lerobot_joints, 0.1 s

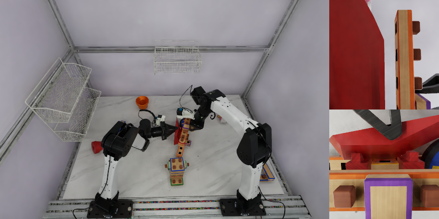R joints 25 113 106 -75 -13 -46, 353 -96 161, 1 27 -96, 95 -30 -7, 31. L joints -24 126 53 70 54 -91, 379 -15 111, 21 -98 -4, 7 -2 100, 3. Camera -127 62 878, 65 -1 -76, -2 -100 0
{"right_j1.pos": 24.9, "right_j2.pos": 113.4, "right_j3.pos": 106.4, "right_j4.pos": -74.9, "right_j5.pos": -13.5, "right_j6.pos": -45.6, "right_grip.pos": 33, "left_j1.pos": -23.7, "left_j2.pos": 126.4, "left_j3.pos": 52.7, "left_j4.pos": 70.1, "left_j5.pos": 53.5, "left_j6.pos": -91.1, "left_grip.pos": 3}

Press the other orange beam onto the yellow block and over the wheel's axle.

{"right_j1.pos": 25.1, "right_j2.pos": 113.4, "right_j3.pos": 104.0, "right_j4.pos": -73.3, "right_j5.pos": -13.6, "right_j6.pos": -45.5, "right_grip.pos": 0, "left_j1.pos": -23.8, "left_j2.pos": 126.3, "left_j3.pos": 52.7, "left_j4.pos": 69.0, "left_j5.pos": 53.4, "left_j6.pos": -90.9, "left_grip.pos": 0}
